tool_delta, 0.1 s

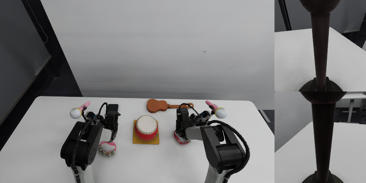R 401 729 431, 93 16 32, 31 6 -95, 11. L -298 738 431, -92 14 37, 37 -3 93, 11. Camera 840, 0 74 67, 100 0 0

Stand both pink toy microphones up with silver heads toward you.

R477502505501498499489 L487497501499499500489
